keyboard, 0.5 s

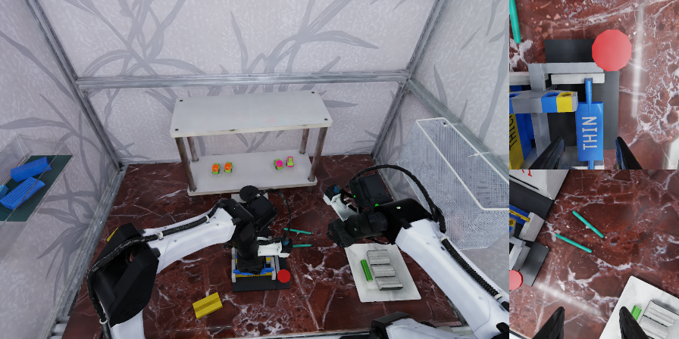R 229 645 385, -22 89 39, 88 1 47, 45. L 3 733 333, 23 97 -2, 5 -3 -100, 45. Camera 828, 0 72 70, 100 0 0

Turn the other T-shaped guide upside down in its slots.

L> a1 s1
